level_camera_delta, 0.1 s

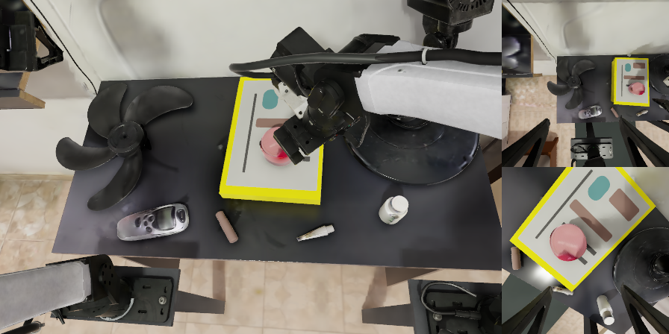R 46 544 302, -11 96 24, 81 -5 58, 92. L -331 292 306, 5 86 50, 100 -1 -8, 92. Camera 715, -11 91 41, 99 12 0

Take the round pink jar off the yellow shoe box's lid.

R476502510502494502500
